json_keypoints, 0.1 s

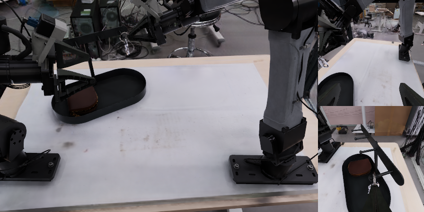R 320 44 184, -12 93 -35, 99 13 -1, 2. L 121 124 217, 31 -93 -20, -95 -32 0, 91. Camera -326 -36 550, 71 0 -71, 1 -100 1
{"right": {"points": [334.9, -67.0, 225.6, 309.5, 43.1, 183.9, 330.8, 45.8, 183.6]}, "left": {"points": [83.8, 235.4, 241.4, 68.4, 106.4, 216.9, 173.5, 141.4, 217.2]}}

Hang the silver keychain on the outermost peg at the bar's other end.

{"right": {"points": [341.2, -63.5, 221.9, 315.5, 46.9, 181.2, 335.3, 49.6, 181.0]}, "left": {"points": [83.8, 235.4, 241.4, 67.9, 106.3, 216.8, 174.0, 141.6, 217.0]}}
